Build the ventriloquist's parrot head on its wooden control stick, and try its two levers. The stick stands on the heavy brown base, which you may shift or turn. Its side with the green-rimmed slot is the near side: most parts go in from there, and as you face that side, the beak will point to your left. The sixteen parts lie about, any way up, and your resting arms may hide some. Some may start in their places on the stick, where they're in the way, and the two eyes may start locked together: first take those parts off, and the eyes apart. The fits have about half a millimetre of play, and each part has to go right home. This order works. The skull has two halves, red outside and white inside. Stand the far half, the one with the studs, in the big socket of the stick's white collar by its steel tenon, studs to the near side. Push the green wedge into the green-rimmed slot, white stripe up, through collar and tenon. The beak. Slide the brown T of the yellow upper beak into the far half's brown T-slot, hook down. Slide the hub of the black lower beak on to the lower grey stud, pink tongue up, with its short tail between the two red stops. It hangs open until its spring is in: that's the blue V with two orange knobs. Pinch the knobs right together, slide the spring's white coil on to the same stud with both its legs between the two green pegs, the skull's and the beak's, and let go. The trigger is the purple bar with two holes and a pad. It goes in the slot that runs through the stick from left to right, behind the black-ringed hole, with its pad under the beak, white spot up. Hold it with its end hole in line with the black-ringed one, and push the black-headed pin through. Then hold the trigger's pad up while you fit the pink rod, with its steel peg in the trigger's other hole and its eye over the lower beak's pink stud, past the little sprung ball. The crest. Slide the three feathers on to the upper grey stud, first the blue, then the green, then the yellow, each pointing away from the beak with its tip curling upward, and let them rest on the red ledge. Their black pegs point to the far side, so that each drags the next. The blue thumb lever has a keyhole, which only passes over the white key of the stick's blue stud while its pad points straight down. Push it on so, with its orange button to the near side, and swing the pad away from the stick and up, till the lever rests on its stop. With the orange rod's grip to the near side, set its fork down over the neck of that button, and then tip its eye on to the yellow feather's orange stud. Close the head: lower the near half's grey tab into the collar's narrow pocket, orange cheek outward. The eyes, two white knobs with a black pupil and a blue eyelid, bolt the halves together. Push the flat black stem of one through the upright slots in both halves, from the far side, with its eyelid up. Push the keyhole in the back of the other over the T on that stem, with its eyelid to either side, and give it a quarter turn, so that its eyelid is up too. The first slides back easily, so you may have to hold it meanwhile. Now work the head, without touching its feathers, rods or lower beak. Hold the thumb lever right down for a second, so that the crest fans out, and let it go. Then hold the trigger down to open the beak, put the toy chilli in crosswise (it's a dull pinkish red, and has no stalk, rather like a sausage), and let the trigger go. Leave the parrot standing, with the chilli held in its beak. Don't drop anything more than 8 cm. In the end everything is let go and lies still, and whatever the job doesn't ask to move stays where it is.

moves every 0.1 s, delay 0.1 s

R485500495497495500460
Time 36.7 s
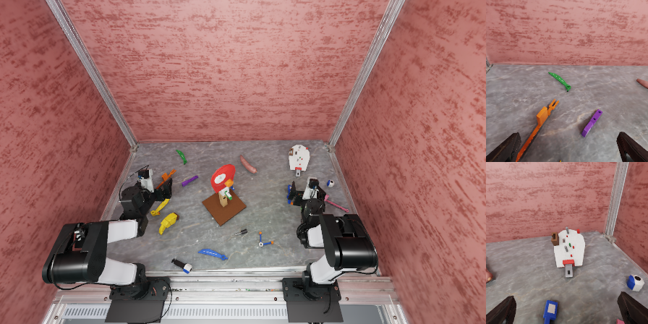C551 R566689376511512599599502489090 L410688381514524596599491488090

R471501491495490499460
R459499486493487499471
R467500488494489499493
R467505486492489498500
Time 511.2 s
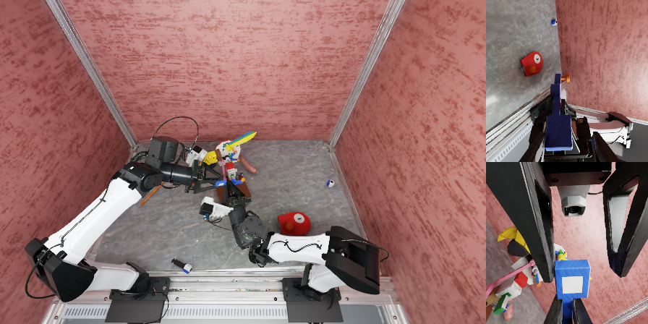C551 R487645349470481593545411497007 L481640344590542509543410494042

L500511504497497503500
L500511503497497502500
L500508502498498502500
L500506501
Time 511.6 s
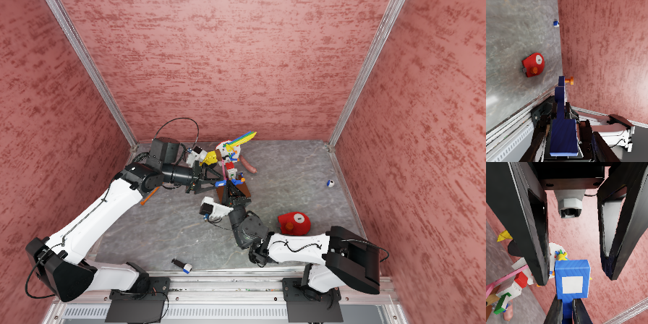C551 R487645349470481593545411497007 L481642345590543510544410496042

hold
hold
L500500500500500500460
L500500500500501500460
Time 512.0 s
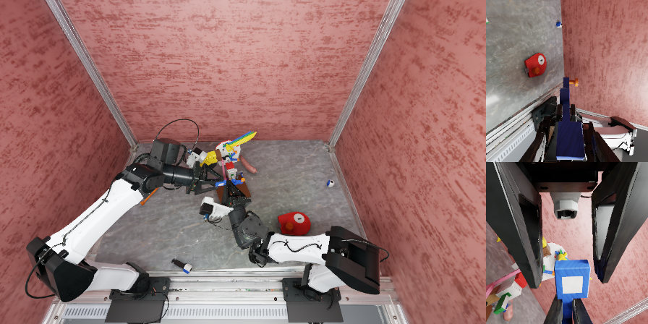C551 R487646349470481593545411497007 L481643345589544511544410497033

L500501500500501500478
L500501500500500500478
L500500500500500500478
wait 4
R500500500500500500537
R500500500500500500537
R501500501500501501526
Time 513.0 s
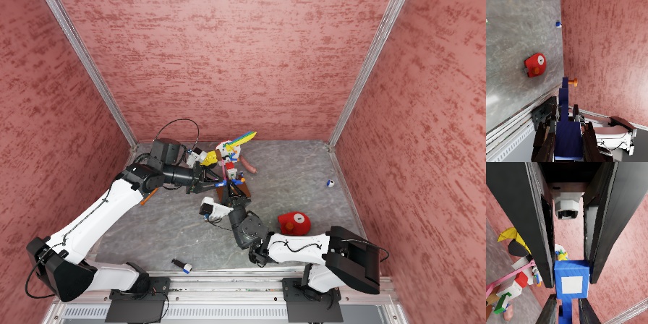C551 R487646349469481593545411497030 L481643345589544510544410497024

R503499501
R509503492499503501500 L493499504506497503490
R514508482498505501500 L487498508511494505490
R513515476495503498500 L487496509515492506490
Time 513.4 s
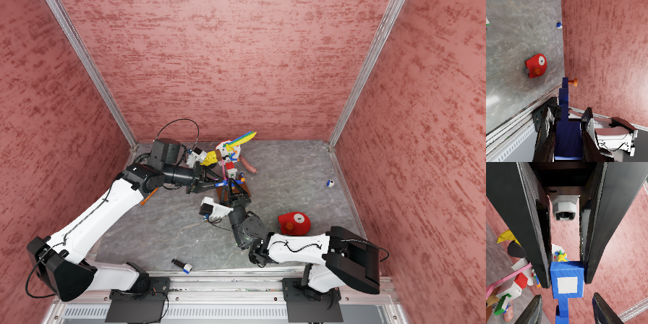C551 R487646347469481593546411497043 L481643346589545512545411497024

R512520477493502495500 L489493507517493505490
R509522486490500496500 L491491507518493504490
R506527492486498496500 L494490508519494503490
R504527497483496500500 L496490508519494502490
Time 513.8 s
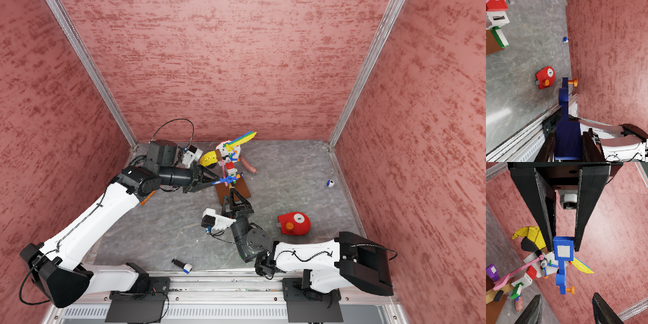C551 R488648340467485593547412503043 L478644348585548523551415490024

R504525499480495505500 L497489507519494502490
R503519500482495507500 L498488506519494502490
R501514501484496508500 L498486506519495502490
R500509502486496509500 L497486506523494503490
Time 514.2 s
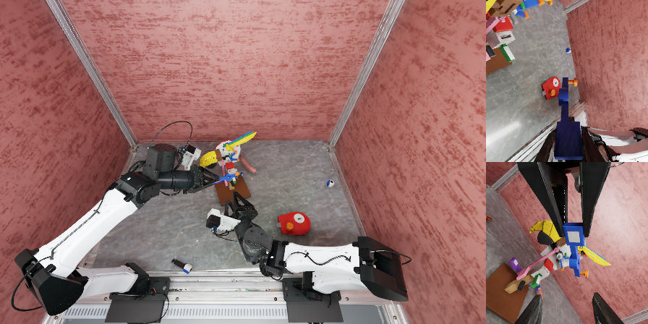C551 R490652338462498593552417519043 L478644349581548533555419481024

R500506502487497509500 L497486506526492504490
R502503503488498510500 L497486505529491505490
R503500503489498511500 L496483506531491504490
R503499503489498511500 L495481508532490504490
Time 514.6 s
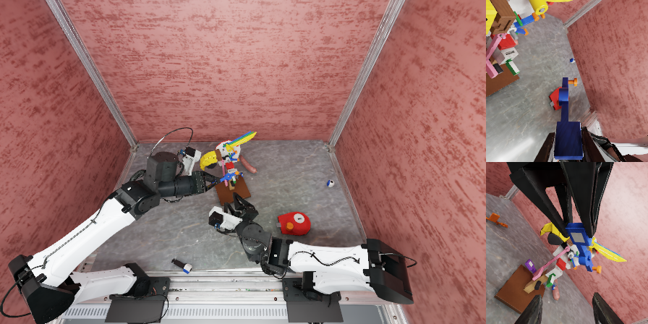C551 R489653338458504591559425531043 L478644348577545545561427468024

R504499503489498511500 L495480508532489504490
R503497503489498512500 L496478507532489503490
R503497503489498512500 L495477507532489502490
R503498503488498511500 L494476507531489502490
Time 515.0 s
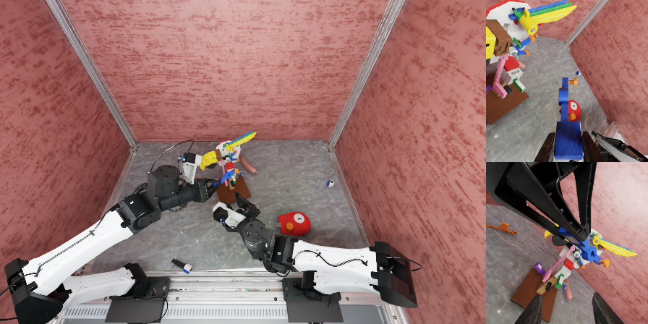C551 R489653338455508589566436539043 L479644347572537559567442454024

R503498503488497511500 L494474506531489501490
R503498502489497511500 L494473504531489501490
R503498502489497511500 L493473502531489500490
R502498502489497511500 L493472501531489500490
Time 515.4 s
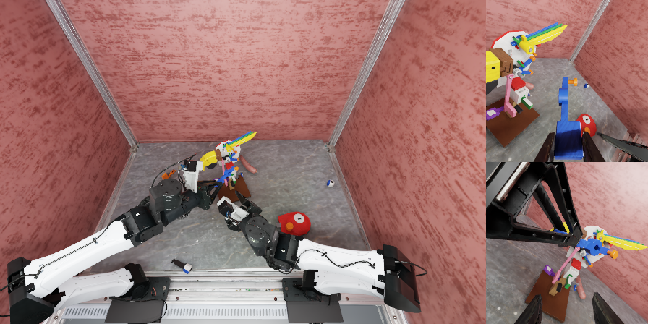C551 R490652338451511586572449548043 L480644346566525570573459446024

R502496502489498511500 L493471501531490499490
R502495502489498511500 L492470500531490498490
R503496502489498511500 L491470499531490498490
R504496502489497511500 L494479496529492502490
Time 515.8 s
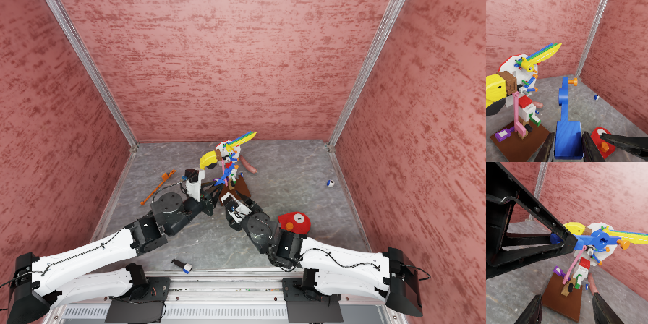C551 R490651338447514584574460554043 L480643346562512577577475442024

R504496502489497511500 L497488494527494506490
R503496501489497511500 L500500495525495510490
R502495501489497511500 L502510497523495514490
R502496501489497511500 L500503499518496510490
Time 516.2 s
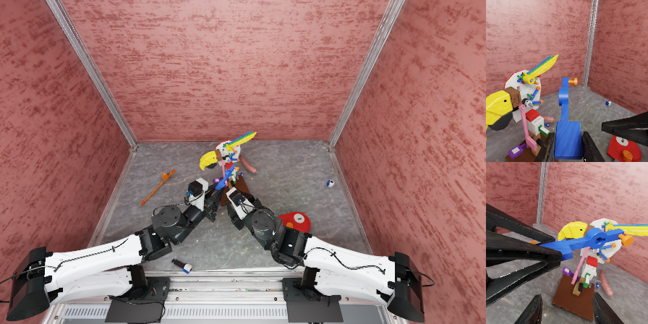C551 R490651339443516581576475559043 L481645344560498580580496440024

R503495502489497511500 L497492499513497503490
R503495502489497511500 L495482500509498498490
R503494501489497510500 L495483499506498496490
R502494501490497510500 L496489499504498497490
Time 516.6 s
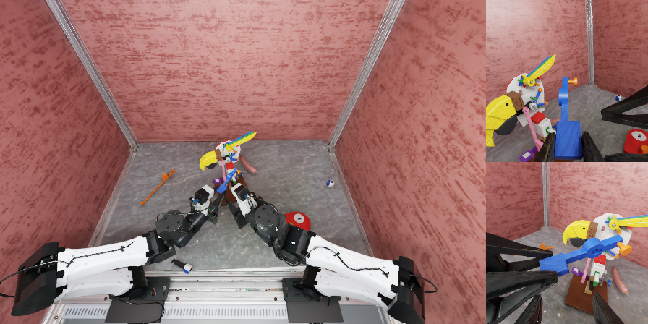C551 R490650339438517577576491564043 L482648343559494581581513442024

R502494501490497510500 L496490500503498497490
R503494501487496513500 L496492500502499497490
R504492501484495517500 L497495500
R504490501483493519500 L498497499
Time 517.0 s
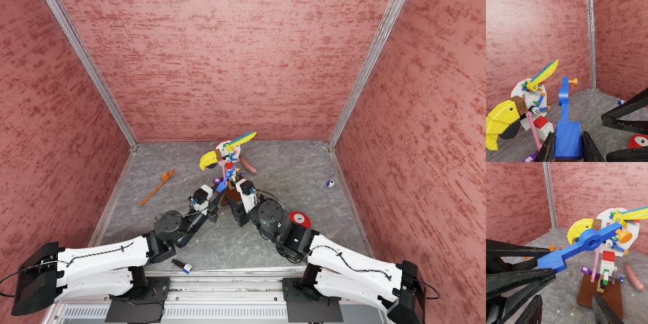C551 R491649340433518573574507567043 L482646343558491581582513444024

R504489500482492520500
R502490499481491520500
R501489498481491521500
R501489498481491521500
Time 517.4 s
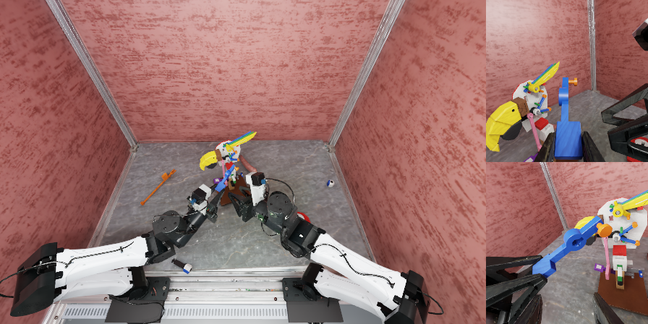C551 R492647341427516566567532567043 L481645343557490581582512444024

R502487498482491521500
R503485498483491521500
R503485498484491521500
R503487498484491521500
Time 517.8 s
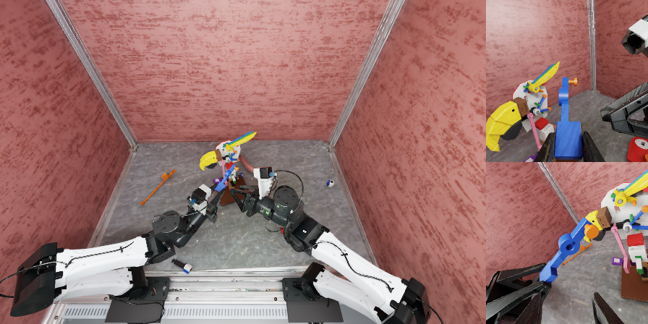C551 R494645342420513558554557562043 L481645343557490581582512444024

R504489499484491521500
R504493500484491520500
R505495500483491519500
R504495501483491519500
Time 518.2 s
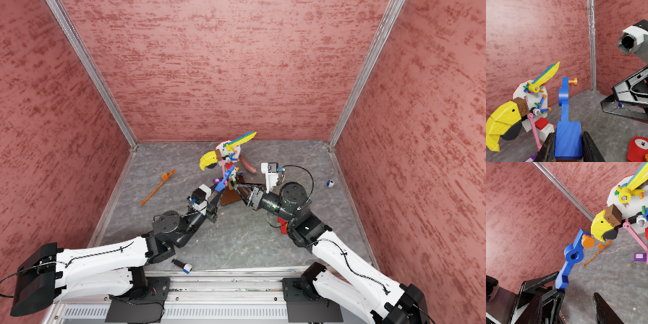C551 R495641342415505553539573556043 L481645343557490581582512444024

R504496502483491519500
R504497503483492519500
R506497504484493519500
R505501507483496517500
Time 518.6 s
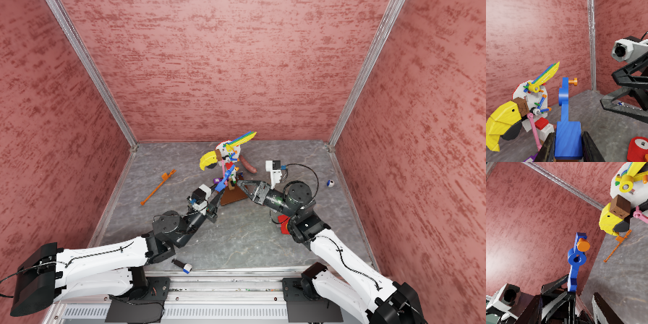C551 R496639343411496546519587545043 L481645343557490581582512444024

R504505509483498514500
R503507510484499511500
R501508510487500507500
R499508509490500505500
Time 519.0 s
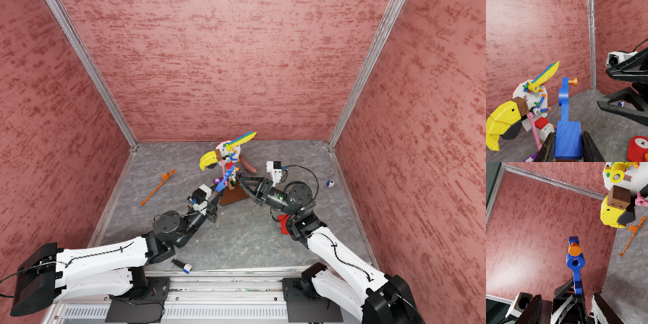C551 R497640345411490544503596528043 L481645343557490581582512444024

R497508509492500503500
R496508508492500503500
R496508508493500502500
R498505507495501502500
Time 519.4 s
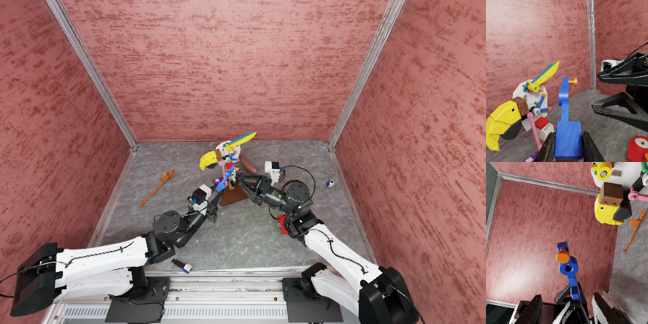C551 R496642347411491544499598520043 L481645343557490581582512444024

R499503505
R500501503
R500501503
R500502503
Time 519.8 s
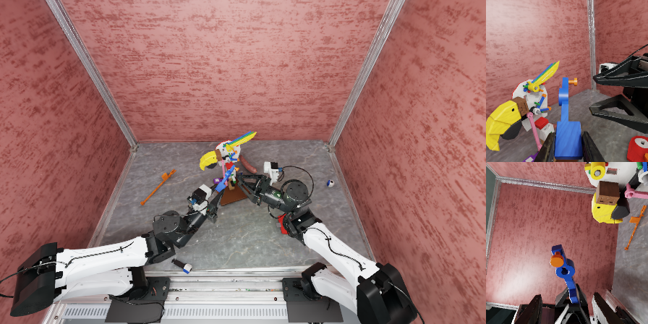C551 R495642348411491544498599516043 L481645343557490581582512444024

R500502503
R500502502
R500501502
R500501502
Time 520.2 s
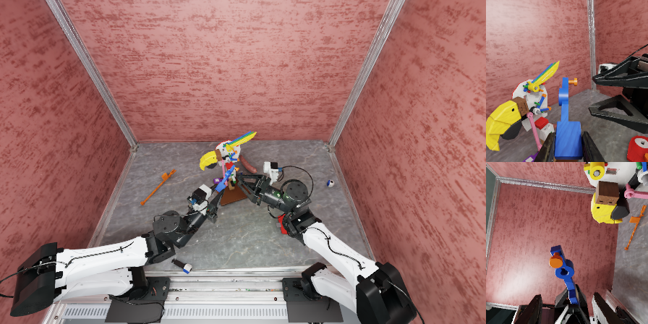C551 R495642348411491544498599516043 L481645343557490581582512444024

R500501502
hold
hold
hold
hold
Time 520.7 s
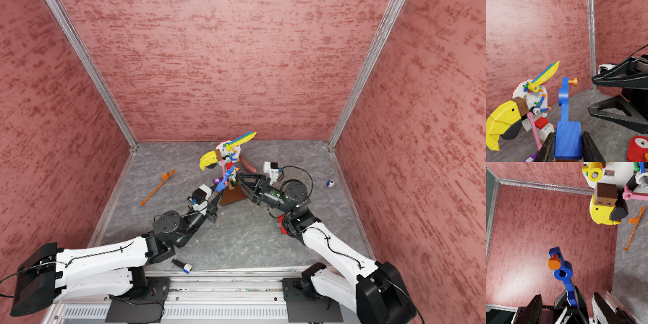C551 R495643349411491545498599516043 L481645343557490581582512444024

R493498502502500499500
R487496504
R487495504
R489491506503501501500
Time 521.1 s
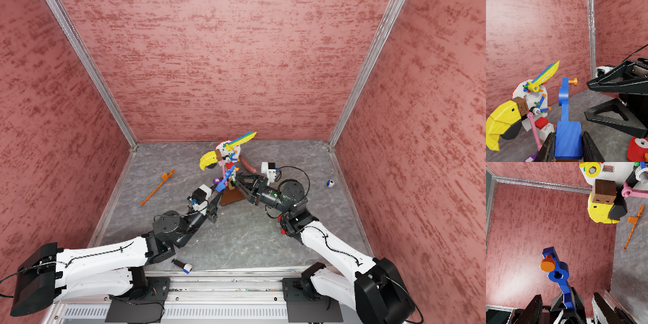C551 R493644349411492544499599515043 L481645343557490581582512444024

R491489506503502501500
R489490506503502501500
R492490505503501501500
R494491505502501501500
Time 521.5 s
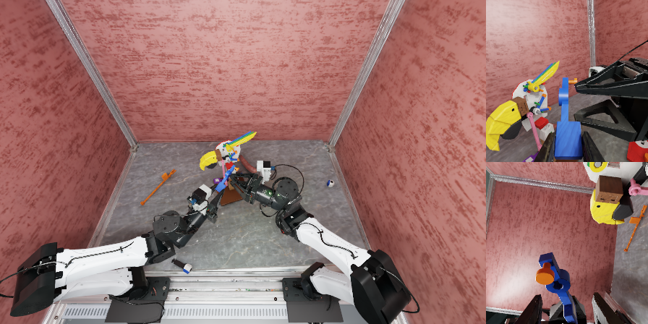C551 R489643350411492544500599516043 L481645343557490581582512444024

R495491506
R493491505
R492491505
R493492504
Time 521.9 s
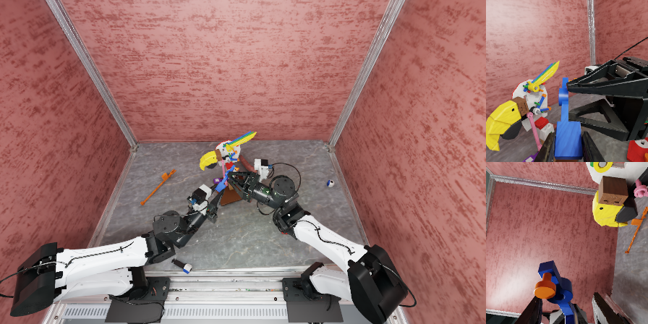C551 R487643352411492545500599516043 L481645343557490581582512444024

R496492503
R498492502
R499492501
R499492501
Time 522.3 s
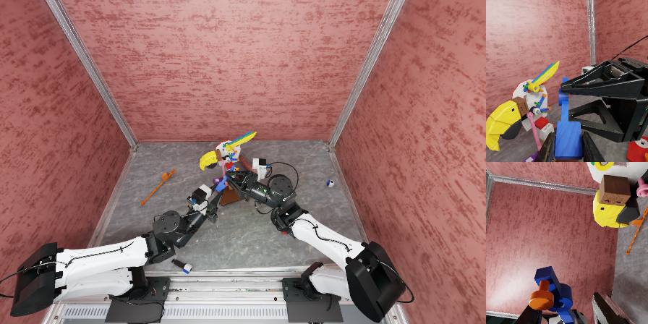C551 R486643352411492545500599516043 L481645343557490581582512444024

R499492501
R500492501
R500494501
R500497500
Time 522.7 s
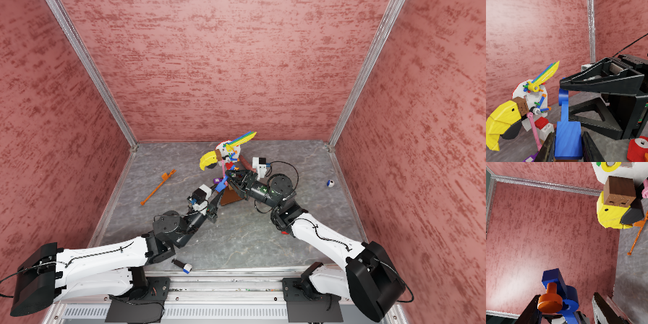C551 R485641352411491545499598517043 L481645343557490581582512444024

hold
hold
R500500500500500500460
R500500500500500500460
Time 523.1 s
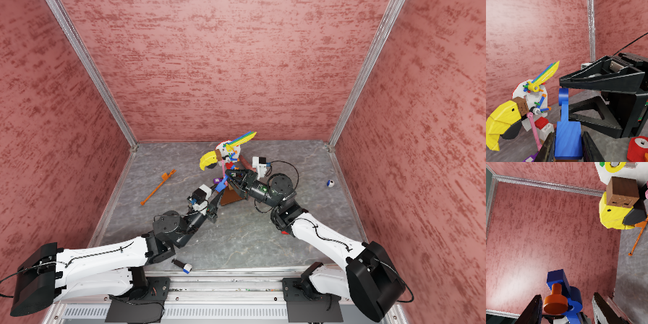C551 R485641352411491545499598518033 L481645343557490581582512444024

R500500500500500500478
R500500500500500500478
R500500500500500500478
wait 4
L500500500500500500514
L500500500500500500513
L499502501499499500512
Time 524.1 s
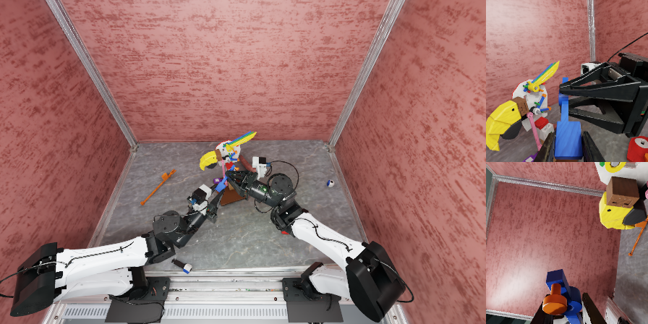C551 R485641352411491545499598518024 L481645343557490581582512444030

L498503502499499501500
R507509501501502496490 L493508493498499503500
R515518501501504493490 L487513485497500504500
R521526506504507489490 L489518477496506504500
